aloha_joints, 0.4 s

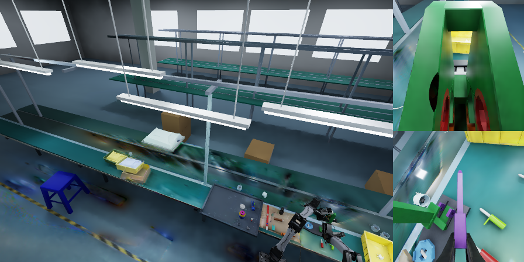R joints 5 70 37 -19 36 68, 304 -265 125, 55 -53 -65, -84 -38 -40, 13. L joints -34 134 121 -29 53 36, 409 -242 198, -9 -90 -42, -100 10 0, 27. Camera -861 589 1754, 80 25 -54, 30 -95 0
[-0.602, 2.342, 2.118, -0.507, 0.925, 0.628, 0.29, 0.087, 1.217, 0.642, -0.323, 0.629, 1.182, 0.15]

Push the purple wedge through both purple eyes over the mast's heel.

[-0.620, 2.391, 2.136, -0.428, 0.899, 0.594, 0.00, 0.086, 1.226, 0.650, -0.289, 0.663, 1.193, 0.00]
